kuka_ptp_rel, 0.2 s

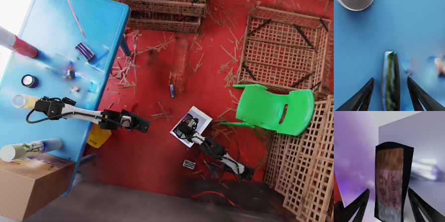R joints 78 158 81 6 15 91, 141 44 43, 32 27 -91, -23 -91 -35, 78. L joints 103 95 100 -77 6 15, -65 752 506, 2 33 -94, 100 -5 0, 65. Camera 91 190 1558, 6 3 -100, 41 -91 0

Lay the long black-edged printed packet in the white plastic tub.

R: PTP_REL {A1 -0.03, A2 -2.08, A3 -2.57, A4 0.41, A5 -0.04, A6 -0.01}
R: GRIP(77.9)
L: PTP_REL {A1 0.00, A2 0.00, A3 -0.03, A4 0.06, A5 -0.09, A6 0.01}
L: GRIP(21.6)
